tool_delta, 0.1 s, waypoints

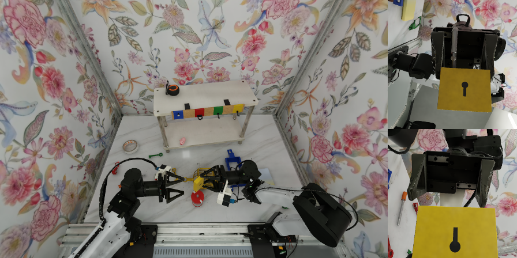R 28 654 269, -99 -6 -11, 3 -97 25, 54. L -58 655 244, 99 9 11, 6 -95 30, 79. Camera 878, -1 77 64, 100 1 0

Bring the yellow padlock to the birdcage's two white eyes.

R500501500500500501459 L495510499499499505501
